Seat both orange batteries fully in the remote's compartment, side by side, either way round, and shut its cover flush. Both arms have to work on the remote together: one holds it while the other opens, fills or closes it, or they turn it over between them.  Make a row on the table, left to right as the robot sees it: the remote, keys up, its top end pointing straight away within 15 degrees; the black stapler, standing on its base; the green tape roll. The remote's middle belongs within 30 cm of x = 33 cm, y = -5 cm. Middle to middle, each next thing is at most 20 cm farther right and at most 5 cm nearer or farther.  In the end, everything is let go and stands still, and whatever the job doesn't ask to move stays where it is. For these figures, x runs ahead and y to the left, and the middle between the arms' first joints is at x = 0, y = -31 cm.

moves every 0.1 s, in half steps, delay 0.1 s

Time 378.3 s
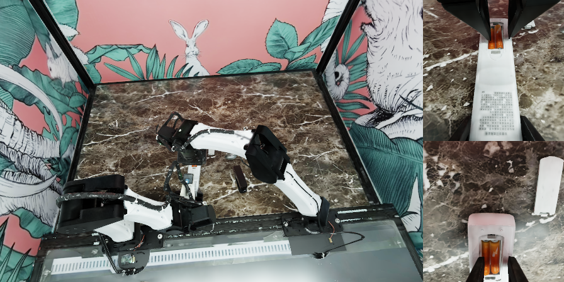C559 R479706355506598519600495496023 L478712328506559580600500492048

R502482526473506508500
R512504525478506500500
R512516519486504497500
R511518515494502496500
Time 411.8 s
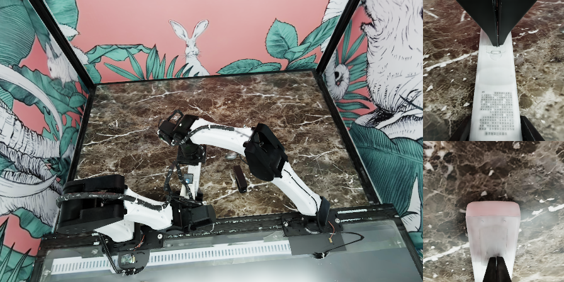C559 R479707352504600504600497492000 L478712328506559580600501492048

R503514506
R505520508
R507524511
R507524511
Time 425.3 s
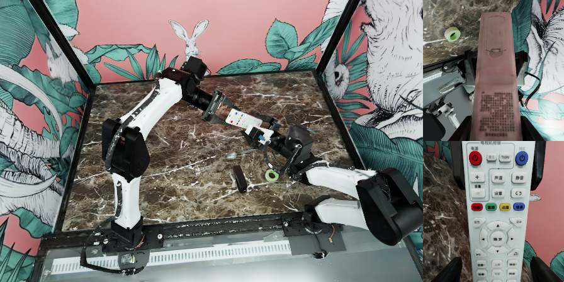C559 R527666372430508570549434557071 L517651365587541472549434557048

L500496498
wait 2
R500502498498500500460
R500502498498500500460
R500502498498500500460
R500504498498500498460
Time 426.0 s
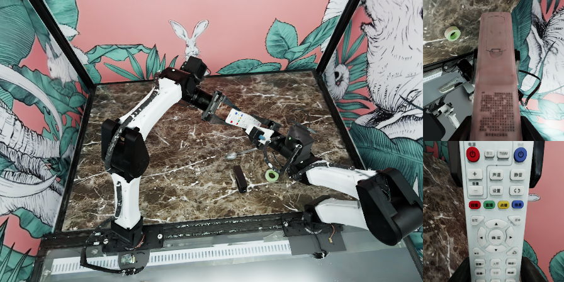C559 R527666372430508571549434557048 L517651365587541472549434557048

R500504498498500498460
R500504498498500498460
hold
hold
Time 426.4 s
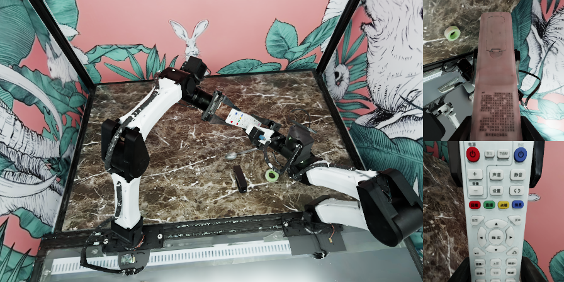C559 R527666372430508571549434557048 L517651365587541472549434557048

R500504500
hold
hold
R500504500
hold
R500504500
hold
hold
hold
R500504500
hold
R500504500
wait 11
L500500500500500500529
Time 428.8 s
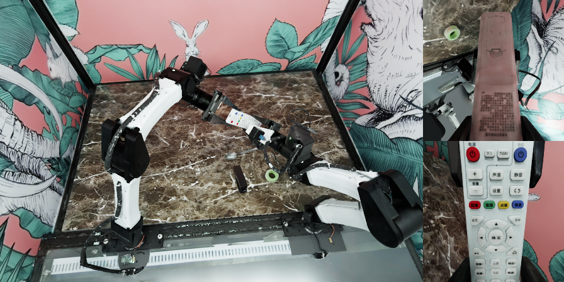C559 R527666372430509571549434557048 L517651365587541472549434557048

L500500500500500500529
L500500500500500500525
R498480502507500507490 L498506496492500501500
R498478502509500507490 L498506496492500503500
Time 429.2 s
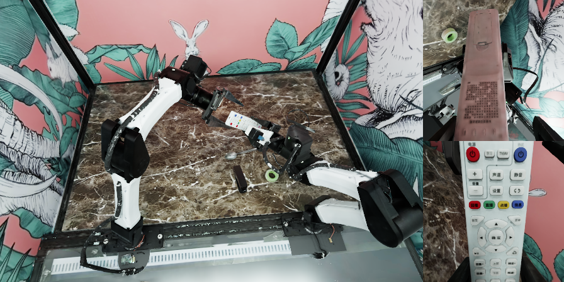C559 R528669372430514570547435560048 L517650366587540473548431554076

R498478502509500507490 L498506496492500503500
R498478502507500507490 L498506496492500503500
R500482500508500505490 L488506499492500503500
R500484500506500504490 L480504502492498503500
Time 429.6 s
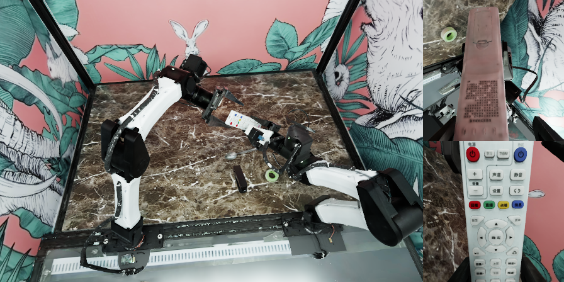C559 R527668372430512571548435559048 L517649365587540473548431554076

R498486498 L455496512494498503500
R498492498500502502490 L434490521496498504500
R493502491492506501490 L418496519505498506500
R487510485484514503490 L413514509511498509500
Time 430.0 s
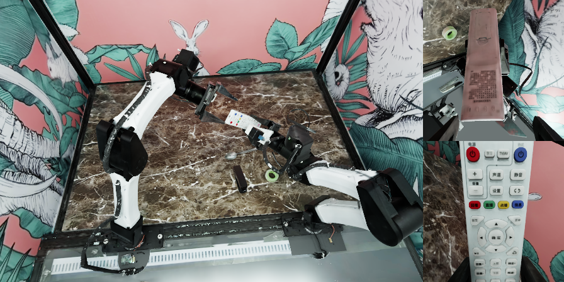C559 R527667371430510570548434557048 L510644367588540475547429553076

R484520479472524502490 L412536493521498514500
R486532479460534501490 L409538482533498517500
R489540483452542498490 L404530478546498520500
R493540489450548496490 L403520484556498523500
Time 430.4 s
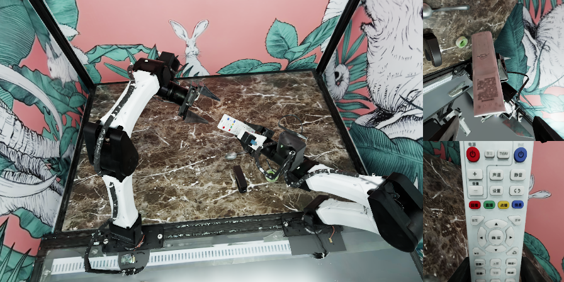C559 R520669365432516571551441563048 L497646367588544481547426548076

R497534492452552496490 L402526492560498527500
R501534490452552496490 L402538496558498531500
R512530501464544495490 L430542502540498527500
R514534499464544493490 L427542504538498529500
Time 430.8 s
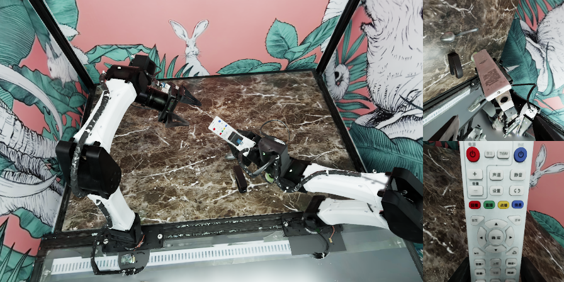C559 R514672360443533575561455566048 L483645363585553497552419528076

R509536491462544493490 L421542503540500531500
R507524493470536494490 L432540502532498527500
R503522488470536495490 L424536500534500531500
R505528484466540495490 L418536497537500535500
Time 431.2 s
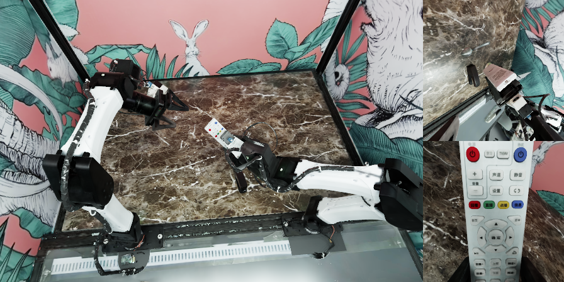C559 R511676357454546576569465563048 L473647363580560508558420514076

R507522489472534494490 L428538500529500533500
R503524482470534494490 L420538497531500535500
R510528481469538491490 L416538499533502539500
R509522487475534490490 L426540500525500534500
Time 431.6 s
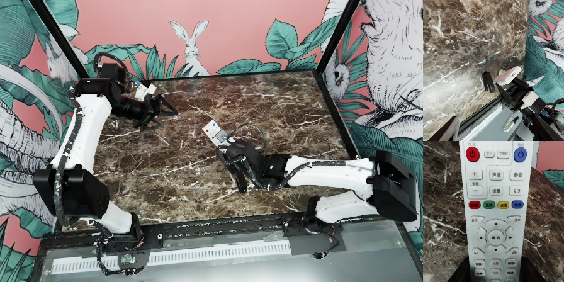C559 R508679354462557573577475559048 L463648361573566518567425501076

R508524481473532490490 L418536497527502538500
R512526479469536489490 L412538497527504542500
R513522483475532488490 L422538497521502538500
R512524477473532488490 L416538495521502542500
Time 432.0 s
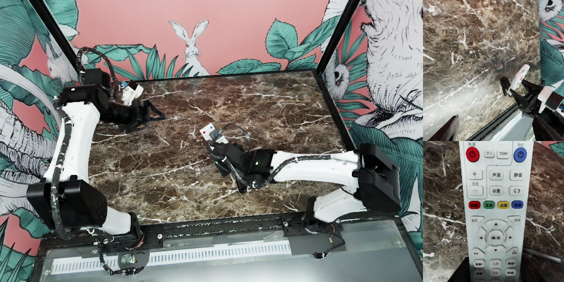C559 R504682351471567568584484552048 L452650360564571529576435491076

R514528473469532487490 L410538492520504546500
R512524475473528486490 L418536493517502542500
R510526471469528487490 L412536493516504546500
R511530465465530485490 L406538490516506548500
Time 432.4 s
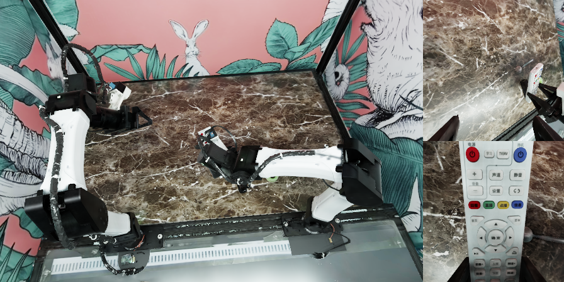C559 R500685348478576561590491543048 L442652359553576537584449484076

R513526469469526485490 L414538493512504543500
R511528467467526485490 L410538492510504547500
R515528461465526485490 L406536492510506549500
R515524467469524483490 L412534493508504545500
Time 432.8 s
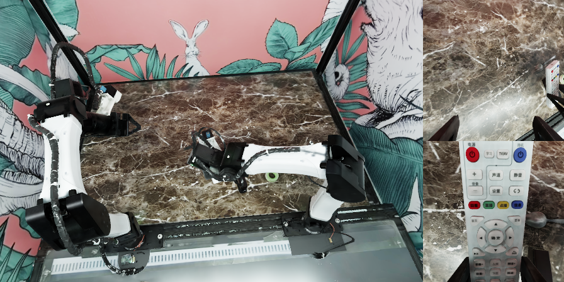C559 R496688344484584552594497533048 L431654357541580543591465478076

R513526461467524483490 L404534492506504549500
R514530457461526483490 L401534490506504553500
R519524463467522481490 L416530493502502544500
R519530461467524481490 L428528494501502538500
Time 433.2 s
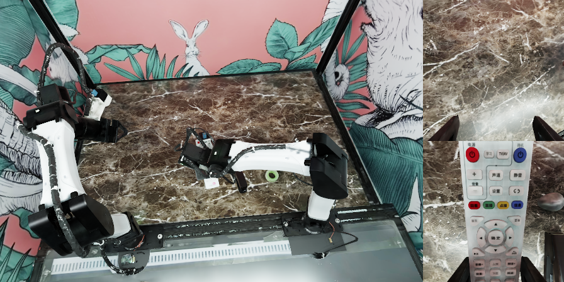C559 R492691340488591539597503522048 L419656355527584547595484475076

R519534459465524481490 L440524497499502532500
R519554463467522481490 L450524498498500526500
R523566468473518482490 L462522497496498520500
R532554475482512480490 L472520498497498516500
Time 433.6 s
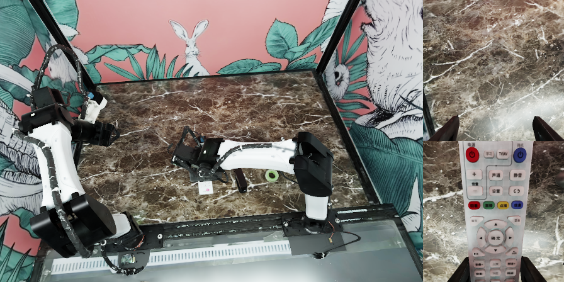C559 R489696336491596527599506511048 L414657355519585549596494473076

R533552485487508483490 L474520498495496512500
R539550489492504481490 L474520498495496512500
R541554491494502479490 L474520498495494510500
R541552491496502480490 L480518500495496508500
